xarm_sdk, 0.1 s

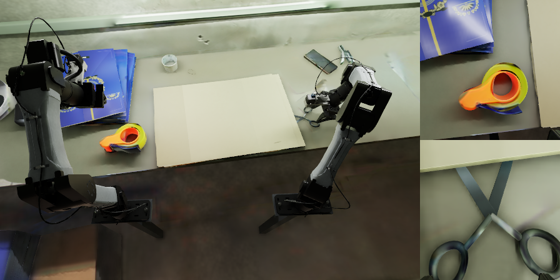R 377 -468 33, -3 35 -94, 100 0 -3, 75. L 276 374 303, 44 0 -90, 0 -100 1, 92. Camera -189 24 902, 46 -2 -89, -4 -100 0
right.set_servo_cartesian([377.0, -467.7, 33.2, -178.3, -20.6, 89.6])
right.set_gripper_position(691)
left.set_servo_cartesian([275.7, 373.9, 303.4, 179.6, -26.4, 0.3])
left.set_gripper_position(850)

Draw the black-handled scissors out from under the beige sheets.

right.set_servo_cartesian([376.6, -460.6, 33.5, -178.5, -20.4, 90.3])
right.set_gripper_position(683)
left.set_servo_cartesian([275.7, 373.9, 303.5, 179.6, -26.4, 0.3])
